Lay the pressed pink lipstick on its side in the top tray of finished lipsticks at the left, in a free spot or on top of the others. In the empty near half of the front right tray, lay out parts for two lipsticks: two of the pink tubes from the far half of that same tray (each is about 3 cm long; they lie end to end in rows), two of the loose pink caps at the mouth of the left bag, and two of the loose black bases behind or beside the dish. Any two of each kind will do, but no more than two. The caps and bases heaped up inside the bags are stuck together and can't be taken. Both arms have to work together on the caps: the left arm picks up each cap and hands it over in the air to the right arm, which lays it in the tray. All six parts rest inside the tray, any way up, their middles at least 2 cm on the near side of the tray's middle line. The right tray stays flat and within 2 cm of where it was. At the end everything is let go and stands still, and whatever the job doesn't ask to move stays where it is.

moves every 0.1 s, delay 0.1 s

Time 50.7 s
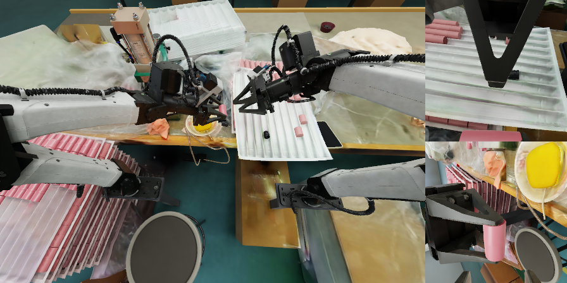C562 R515595329414550504550586500042 L510596327594535507509497400041

R501493499504501500500 L500494500
R501493499503501500500 L499494500
R490496499503501500505 L499494500
R482498499504501500505 L499494500
R481499501504502500500 L500494500
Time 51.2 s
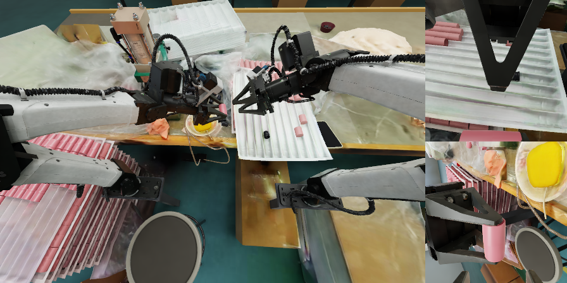C562 R512595328413550502550587501046 L510595327594534508509498400041

R484503505503504500500 L500494500
R488506509503505499500 L499495500
R489507509503505499500 L499496500
R492507509503505499500 L499497500
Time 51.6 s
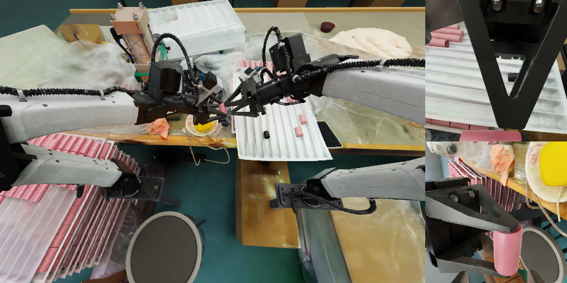C562 R508595327413549502549587503046 L510594327594534508509498400041

R493508509502505499500 L500497500
R493508509502505499500 L500498500
R492508509502504498500 L500498500
R492509508502504498500 L499498500
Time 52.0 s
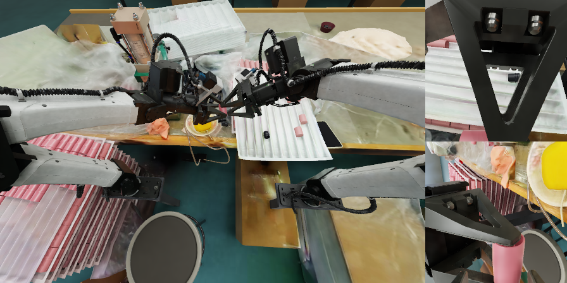C562 R505597327413549502549587503046 L510594327594534508509498400041

R493508508502504498500 L499498500
R495506508503505499500 L499498500
R497505508503505499500 L499498500
R499504508502505499500 L499498500
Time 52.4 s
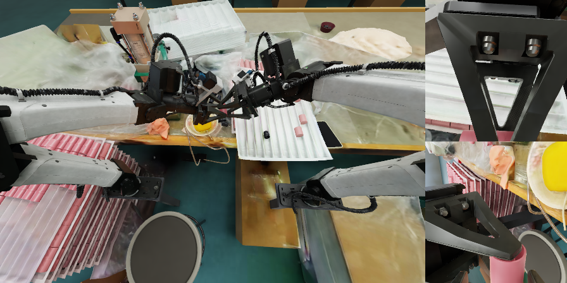C562 R503598327413549502549587502046 L510594327594533508509498400041

R499502508503504499500
R499502507503504499500
R499502507502504499500
R500503507502504499500
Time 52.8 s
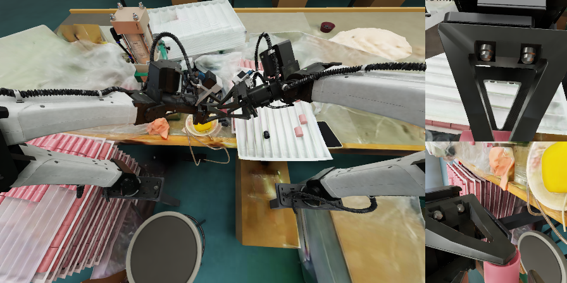C562 R503598327413549503549587502046 L510593327594533508509499400041

R500503507502504499500
R500503506502504499500
R500503506502503498500
R500503506502503498500
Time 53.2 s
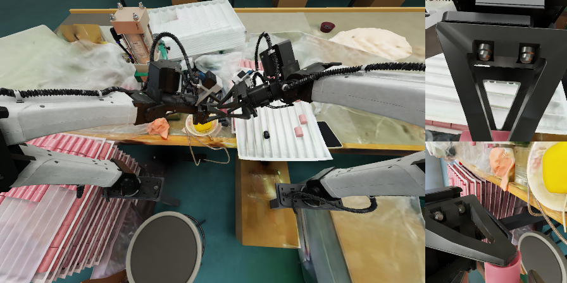C562 R503599328413549503549587502046 L510593327594533508509499400041

R500503506502503498500
R500502506502503498500
R500502506502503499500
R500502506503503499500
R500502506502503499500
R500502506502503498500
R500502506502503499500
R500502506502503499500
R500502506503503499500
R500502506503503499500
R500502506503503499500
R500502506502503499500
R500502506502503499500
R500502505502503499500
R500502505502503499500
R500502505502503499493
R500502504502503499493
R500502504501503499486
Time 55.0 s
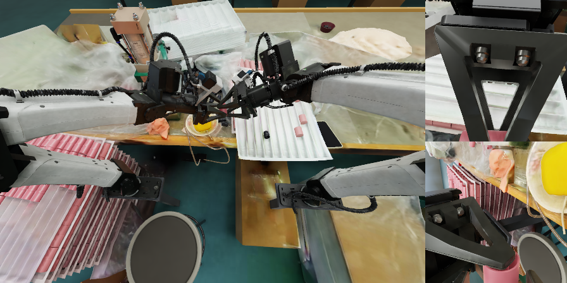C562 R503599328413549504549587503040 L510593327594533508509499400041

R500502504501503499486
R500501504501503499486
R500501504502503499486
R500500504502502499486
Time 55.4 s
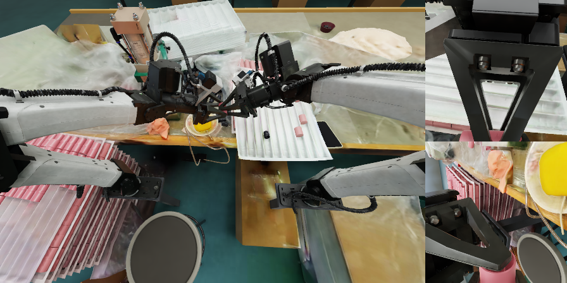C562 R503599328413549504549587502022 L510593327594533508509500400041

R500500503501502499487
R500500503501502499493
R500500503501502499493
R500500503501502499493 L500502500499500500522
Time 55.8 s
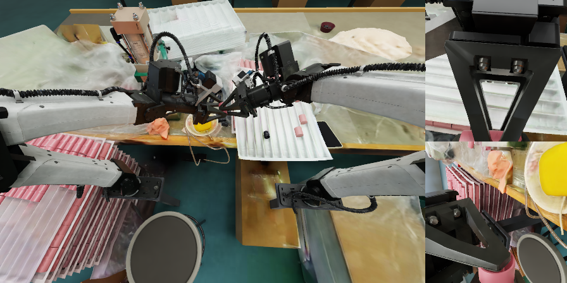C562 R503599328413549504549587502022 L510593327594533508509500400041

R500500503 L500501500499500500522
R500500503 L500501500499500500515
R499500503
R499499502
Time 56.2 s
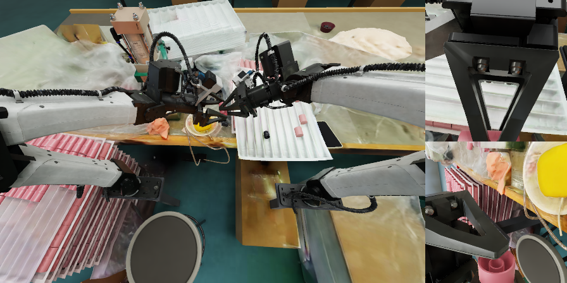C562 R503599329414550505550586502022 L510593327594533508509500400061

R499498502
R512495500 L486497498
R525492499501501499490 L472492497
R524492497 L472492496
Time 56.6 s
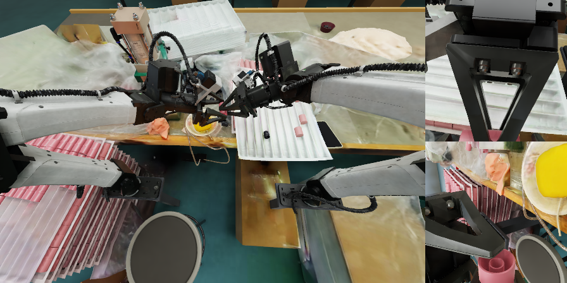C562 R504600329414551506551586501022 L508592328594532509510500400061

R529495492502499495490 L468500493497499504500
R529500486502497491490 L464511492493498507500
R534505484502498487490 L456517492490496509500
R528502489502499490490 L466517492491497508500
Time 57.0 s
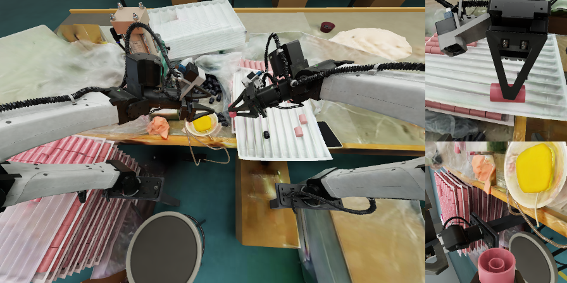C562 R513602328419558507558581499022 L495588330593532517517503402061

R530503490503499489490 L467520490490497509500
R533505490503499487490 L464524491488496510500
R538508489503499485490 L456525494487493511500
R530503490504499488490 L467521492489496508500
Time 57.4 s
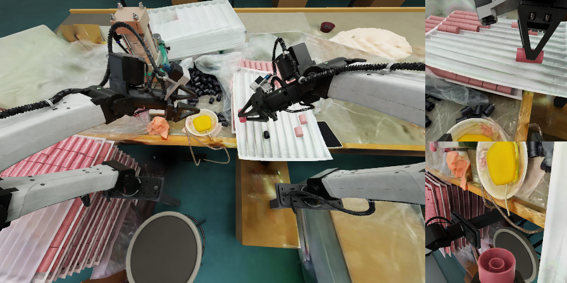C562 R522606326427568507568574498022 L484591332588540524527500404061

R530502489503499487490 L469519490489497507496
R531502488503499486490 L466517491489497507500
R536504488502500484490 L459515493489494508500
R529501491502499488490 L471509492492497506500
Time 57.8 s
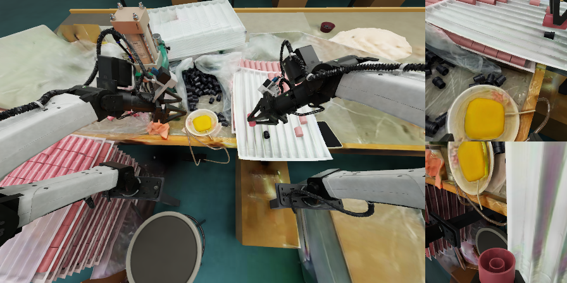C562 R530609324435575508576566498022 L474596334583548528535495406058

R528500491502499487490 L473505491493498505500
R528499491502499486490 L469504494492497505500
R530497490502500484490 L461505497491494506500
R524494493503500487490 L473504495492497504500
